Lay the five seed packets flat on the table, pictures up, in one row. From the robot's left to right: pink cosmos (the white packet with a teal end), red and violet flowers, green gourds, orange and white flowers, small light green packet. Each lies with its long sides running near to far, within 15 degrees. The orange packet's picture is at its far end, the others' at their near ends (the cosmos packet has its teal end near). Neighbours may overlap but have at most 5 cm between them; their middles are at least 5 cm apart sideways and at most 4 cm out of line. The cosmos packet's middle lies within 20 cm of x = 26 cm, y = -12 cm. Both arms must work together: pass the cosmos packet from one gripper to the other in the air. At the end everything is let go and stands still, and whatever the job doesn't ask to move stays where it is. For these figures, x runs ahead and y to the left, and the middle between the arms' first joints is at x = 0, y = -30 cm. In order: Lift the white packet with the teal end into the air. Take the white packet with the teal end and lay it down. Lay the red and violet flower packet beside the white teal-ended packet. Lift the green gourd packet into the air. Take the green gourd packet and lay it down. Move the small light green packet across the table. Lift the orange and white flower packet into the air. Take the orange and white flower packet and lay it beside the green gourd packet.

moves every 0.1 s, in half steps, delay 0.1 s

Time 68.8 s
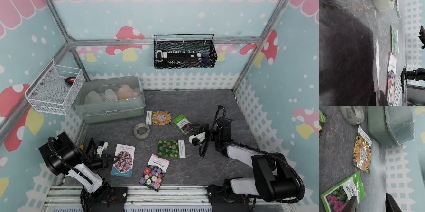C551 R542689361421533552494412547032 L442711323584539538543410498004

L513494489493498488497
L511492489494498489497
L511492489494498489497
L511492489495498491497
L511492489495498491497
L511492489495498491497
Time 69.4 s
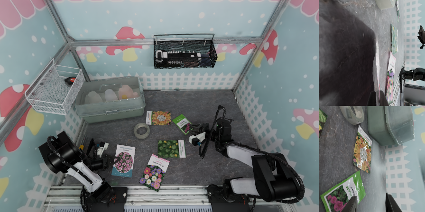C551 R542689361421533552494412547032 L443712322585538537541409499003

L510492492495498491497
L507492495495498491497
L506490498495498493497
L504490499495498493497
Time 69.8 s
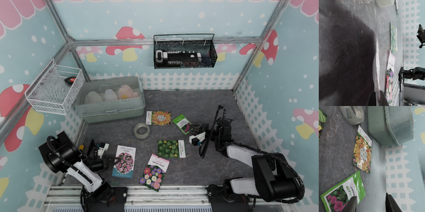C551 R542689361421533552494412547032 L444712321585537537540408499003

L504492499496498495497
L502494499
L501496502
hold
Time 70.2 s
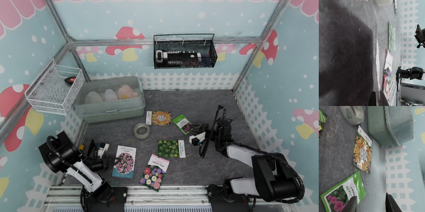C551 R542689361421533552494412547032 L444711321586536536538408500003

hold
hold
hold
hold
L481514501477492513530
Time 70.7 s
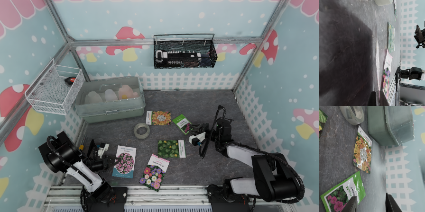C551 R542689361421533552494412547032 L444711321586535536538407501003

L465530498452486526530
L455532500455490540521
L452534499462496546500
L461516487473502530500
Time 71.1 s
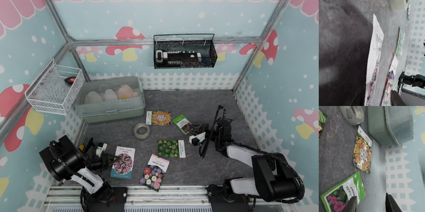C551 R542689361421533552494412547032 L441712321580549535546413517032

L466498478482506513500
L469464475488506502500
L473434474492508501500
L507444457498516507500
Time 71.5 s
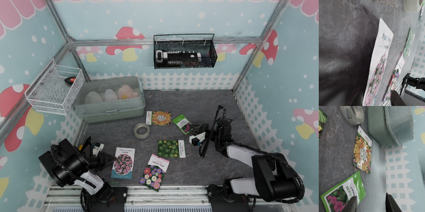C551 R542689361421533552494412547032 L436710320576557532551418525032

L541462440506524515500
L575486438500534513500
L589498447495542508500
L579508470494542507500
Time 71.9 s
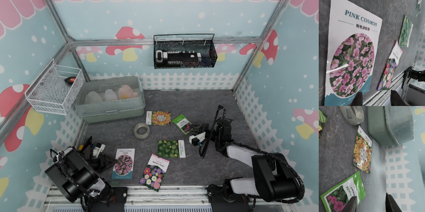C551 R542689361421533552494412547032 L442703313576560526558420517032

L564512489494534507500
L552516508498528507500
L549516522505526509500
L549518533508526510500
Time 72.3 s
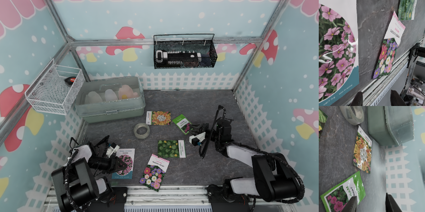C551 R542689361421533552494412547032 L455704309578562503562422505032

L551520539510526509500
L558520547514532508500
L563520555515536505500
L563516560515536505500
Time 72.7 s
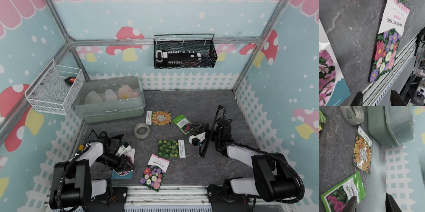C551 R542689361421533552494412547032 L465707308575565485564424492032

L559514559514534503500
L545510551513524501500
L533508543513516500500
L520506535513508500500
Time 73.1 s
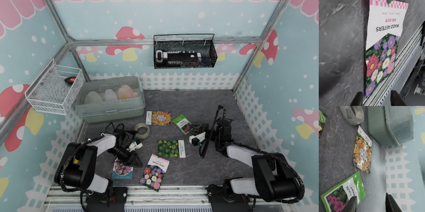C551 R542689361421533552494412547032 L473709312569566471563425481032

L511504530513504500500
L507502529513502500500
L506502528513502500500
L506502528513502500500
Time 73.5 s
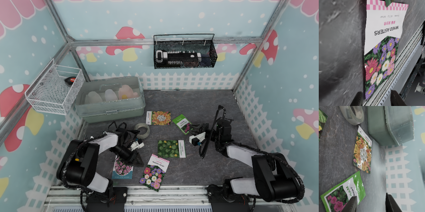C551 R542689361421533552494412547032 L474709313569566469563425479032

L506502528513502500500
L504504522511502500500
L501504515508502499500
L500504506
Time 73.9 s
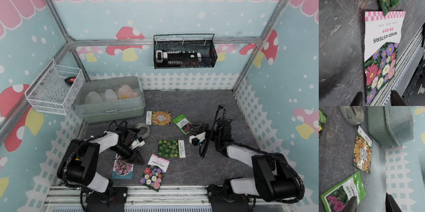C551 R542689361421533552494412547032 L475709316569566472562425476032

L499502503
hold
hold
hold
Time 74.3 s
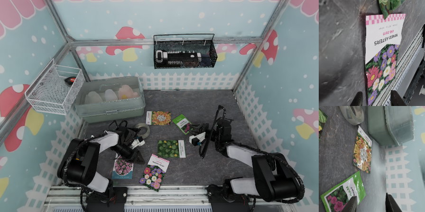C551 R542689361421533552494412547032 L475709316569567472562425475032

L505524492501502502484
L511548483501502502484
L512556481498500501490
L508554482
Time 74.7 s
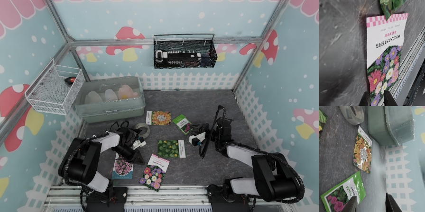C551 R542689361421533552494412547032 L476712315569567471561426473017

L507540495
L506532500
L503522497
L500518494
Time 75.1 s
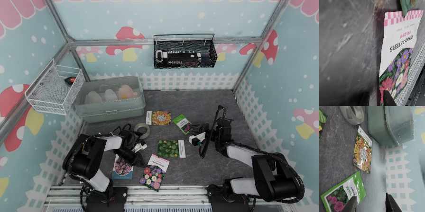C551 R542689361421533552494412547032 L478718315569566472561425473016

L496518491
L496518491
L496518489498500505500
L496518489498500507500
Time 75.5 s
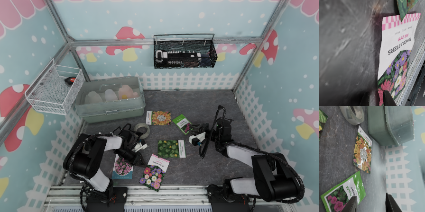C551 R542689361421533552494412547032 L478718315571565472560424474016

L503518486498500507500
L508518482498500507500
L514514480498500507500
L514516482499500509500
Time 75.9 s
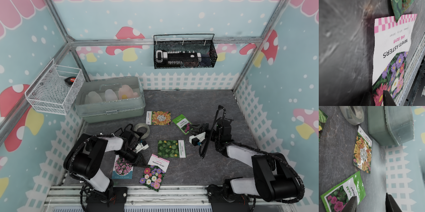C551 R542689361421533552494412547032 L481718314572563472558423474015

L505516485500498511500
L496516491500498511500
L489516493500496511500
L487516494500498511500
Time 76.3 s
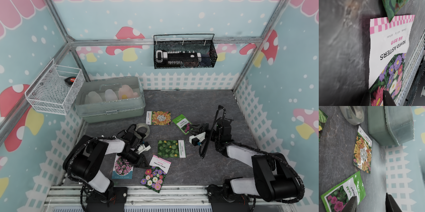C551 R542689361421533552494412547032 L484718312572563472557422474015

L487516494500500511500
L487516494500500511500
L487516494500500511500
L487516494500500511500
L487516494500500511500
L487516494500500511500
L487516494500500511500
L487514494500500511500
L487516494500500511500
L489514493500500511485
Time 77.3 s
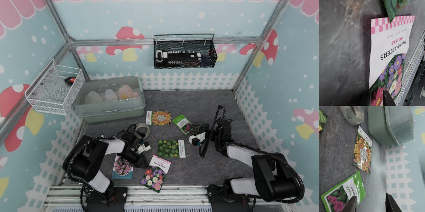C551 R542689361421533552494412547032 L484718313572563472558422475015

L489514493500500511485
L493506492499500509500
L497500493498500507500
L492486486
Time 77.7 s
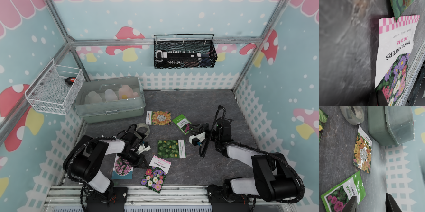C551 R542689361421533552494412547032 L483719312571565472560424474002

L487474482
L486452475
L489436472
L496426474495500498498
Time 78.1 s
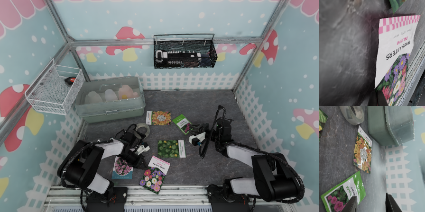C551 R542689361421533552494412547032 L481716311567569474563428472002

L502424478492500496498
L506434487492498495499
L508444493493498494499
L507460495493498494499
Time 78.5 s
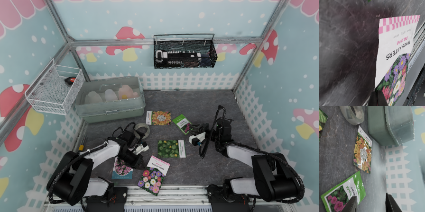C551 R542689361421533552494412547032 L480708308567570473564428472002

L507468497495498493499
L509472501497498493499
L510472505499500492499
L510472505501500491499
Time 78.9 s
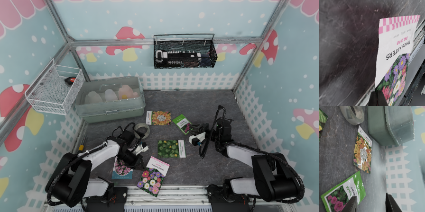C551 R542689361421533552494412547032 L480707307566570472565428474002

L511472507501500491499
L510476505501500491499
L509482501499500492499
L508488499499500492499
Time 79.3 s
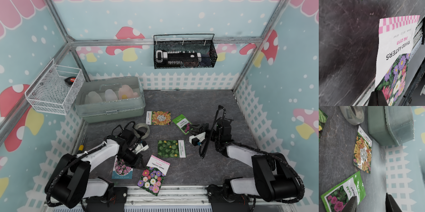C551 R542689361421533552494412547032 L481705308567569472564428474002

L506492498
L504494500
hold
hold
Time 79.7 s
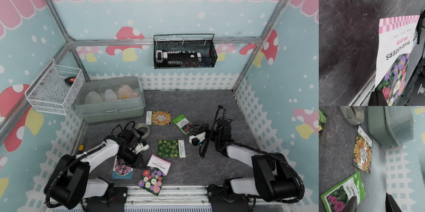C551 R542689361421533552494412547032 L481704308569567472562426474002

hold
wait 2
L489502511500492500499
L478502521500484500499
L460502536499468498499
